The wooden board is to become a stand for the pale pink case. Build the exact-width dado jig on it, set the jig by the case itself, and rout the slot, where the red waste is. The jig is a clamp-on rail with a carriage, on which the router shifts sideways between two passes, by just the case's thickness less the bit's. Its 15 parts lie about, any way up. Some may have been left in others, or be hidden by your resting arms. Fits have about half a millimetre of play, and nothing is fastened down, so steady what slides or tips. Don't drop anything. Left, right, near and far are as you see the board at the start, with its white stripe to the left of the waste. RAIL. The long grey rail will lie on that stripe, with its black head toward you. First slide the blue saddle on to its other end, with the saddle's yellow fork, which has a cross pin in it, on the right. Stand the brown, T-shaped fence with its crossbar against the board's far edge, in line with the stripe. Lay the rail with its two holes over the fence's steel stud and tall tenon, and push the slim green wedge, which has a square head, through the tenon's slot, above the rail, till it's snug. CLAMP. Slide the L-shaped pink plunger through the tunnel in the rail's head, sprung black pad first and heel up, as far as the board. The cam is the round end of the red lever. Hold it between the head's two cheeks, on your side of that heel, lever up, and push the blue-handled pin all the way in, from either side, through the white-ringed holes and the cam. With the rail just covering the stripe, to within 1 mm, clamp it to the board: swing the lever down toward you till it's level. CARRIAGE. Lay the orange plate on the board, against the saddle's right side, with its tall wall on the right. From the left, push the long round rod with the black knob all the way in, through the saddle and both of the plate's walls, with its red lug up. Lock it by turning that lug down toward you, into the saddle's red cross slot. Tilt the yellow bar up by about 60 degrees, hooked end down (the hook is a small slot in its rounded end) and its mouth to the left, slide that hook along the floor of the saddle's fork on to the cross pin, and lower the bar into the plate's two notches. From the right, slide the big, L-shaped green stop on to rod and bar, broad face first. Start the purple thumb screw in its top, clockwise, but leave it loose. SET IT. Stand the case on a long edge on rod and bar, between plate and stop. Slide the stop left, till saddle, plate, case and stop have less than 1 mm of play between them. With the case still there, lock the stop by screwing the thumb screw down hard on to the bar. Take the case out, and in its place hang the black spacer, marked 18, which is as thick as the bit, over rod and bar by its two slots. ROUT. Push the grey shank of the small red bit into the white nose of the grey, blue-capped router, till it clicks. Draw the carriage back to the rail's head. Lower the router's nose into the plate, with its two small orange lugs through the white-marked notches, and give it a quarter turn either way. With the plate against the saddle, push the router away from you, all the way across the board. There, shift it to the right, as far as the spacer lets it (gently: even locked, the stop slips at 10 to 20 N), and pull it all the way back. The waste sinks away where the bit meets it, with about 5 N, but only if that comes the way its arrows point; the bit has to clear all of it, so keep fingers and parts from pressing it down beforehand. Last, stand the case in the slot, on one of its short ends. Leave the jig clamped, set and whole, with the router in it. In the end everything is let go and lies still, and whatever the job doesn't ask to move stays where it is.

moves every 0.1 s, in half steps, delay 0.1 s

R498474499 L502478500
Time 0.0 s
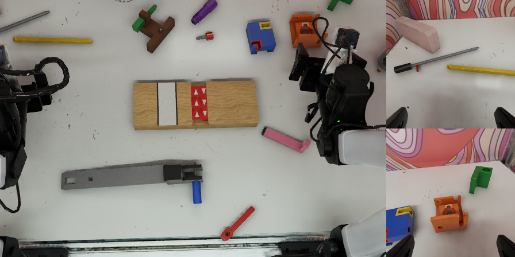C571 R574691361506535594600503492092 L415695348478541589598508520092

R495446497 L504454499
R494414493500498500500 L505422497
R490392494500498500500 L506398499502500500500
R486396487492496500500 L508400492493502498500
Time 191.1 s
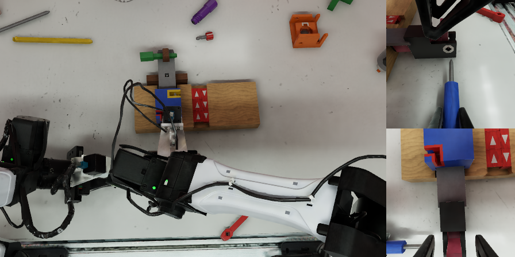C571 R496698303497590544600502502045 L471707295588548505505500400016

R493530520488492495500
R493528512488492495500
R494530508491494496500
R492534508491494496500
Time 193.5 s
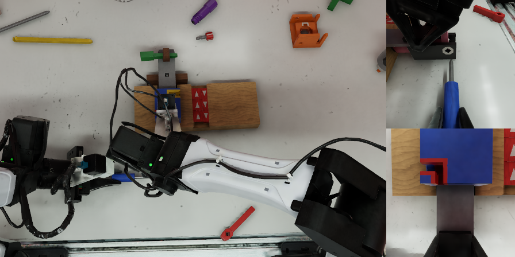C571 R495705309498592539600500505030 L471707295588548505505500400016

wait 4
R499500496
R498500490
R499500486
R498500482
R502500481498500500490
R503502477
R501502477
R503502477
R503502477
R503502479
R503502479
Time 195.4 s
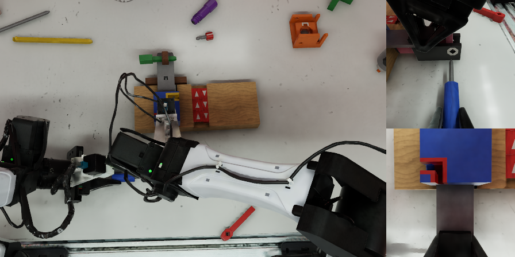C571 R494705307497592540600501505030 L471707295588548505505500400016

R503500495
R503500497
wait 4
R506500499
R506500499
R506500501
R504500501
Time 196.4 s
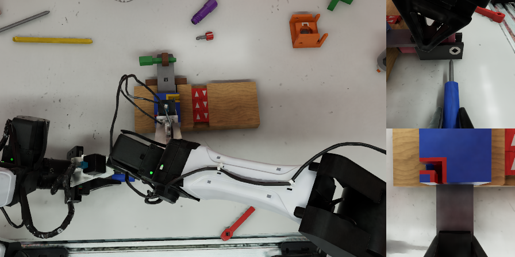C571 R495705306497592539600501506030 L471707295588548505505500400016

R503500503
R503500503
hold
hold
hold
R502500501
R504500501
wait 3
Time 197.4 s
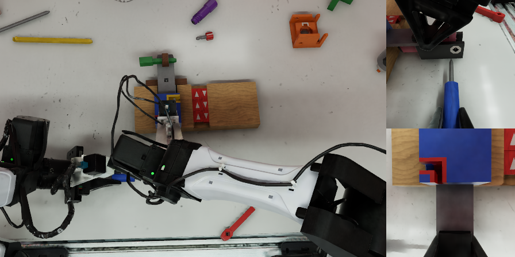C571 R495705306497592539600501506030 L471707295588548505505500400016

hold
R500500500500500500515
R500500500500500500515
R500500500500500500514
R496494507
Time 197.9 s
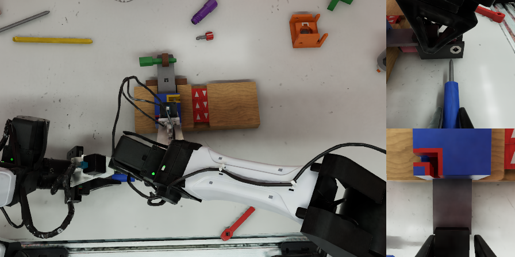C571 R496705305498593537600500507043 L471707295588548505505500400016

R490492511507500504500
R488492511507500504500
R490494511507500502500
R494494510
R495488503
R497482495
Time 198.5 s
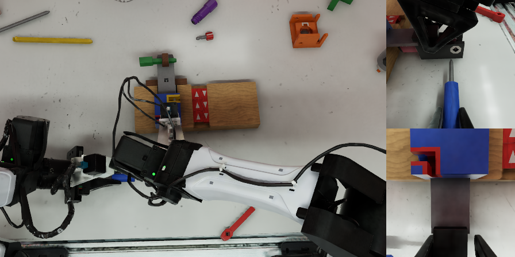C571 R496705305498593537600499506043 L471707295588548505505500400016

R497484480
R498484466504500501500
R501492452506500501500
R508500451
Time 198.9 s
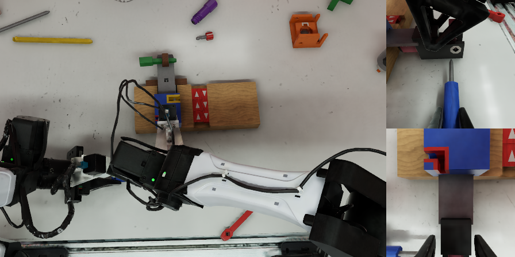C571 R495703302496592539600502507043 L471707295588548505505500400016

R514506455505504497500
R512506466505506497500
R512504472503506497500
R511502477503504497500
